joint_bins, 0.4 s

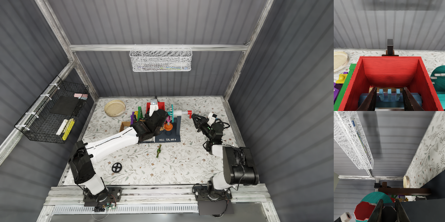R joints -4 86 26 61 -34 89, 394 -228 201, 85 52 1, 1 -1 -100, 16. L joints -53 100 83 -20 -49 -28, 382 10 268, 93 2 -38, 2 -100 -1, 35. Camera -119 -55 894, 63 0 -78, -1 -100 -1

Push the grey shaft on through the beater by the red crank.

128 128 128 128 128 128 0 128 128 128 128 127 128 99
